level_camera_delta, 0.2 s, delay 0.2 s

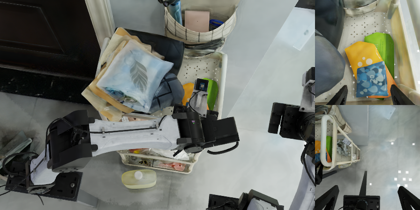R 311 792 239, 7 89 45, 99 1 -16, 94. L 100 953 304, 10 78 62, 98 3 -19, 68. Camera 1299, 0 95 32, 100 0 0

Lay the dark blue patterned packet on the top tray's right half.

R500500500500500500501 L493402482499509498500
